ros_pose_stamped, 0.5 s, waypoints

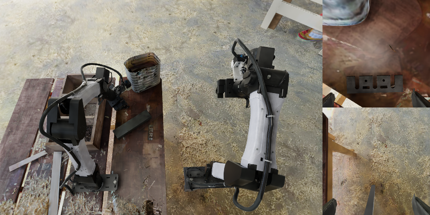R 279 -308 301, 48 0 -88, -2 -100 -1, 92. L 409 168 36, 22 -36 -91, -85 -53 1, 90. Camera -90 -29 866, 47 -2 -88, -4 -100 0
right_pose: {position: {x: 0.2787, y: -0.3078, z: 0.3011}, orientation: {x: -0.969, y: 0.009, z: -0.247, w: 0.003}}
right_gripper: {position: 0.0918}
left_pose: {position: {x: 0.4087, y: 0.1680, z: 0.0357}, orientation: {x: 0.854, y: -0.473, z: 0.187, w: 0.108}}
left_gripper: {position: 0.0903}

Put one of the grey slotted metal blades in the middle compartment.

right_pose: {position: {x: 0.2789, y: -0.3078, z: 0.3014}, orientation: {x: -0.969, y: 0.009, z: -0.248, w: 0.003}}
left_pose: {position: {x: 0.4066, y: 0.1653, z: 0.0000}, orientation: {x: 0.864, y: -0.457, z: 0.178, w: 0.112}}
left_gripper: {position: 0.0904}
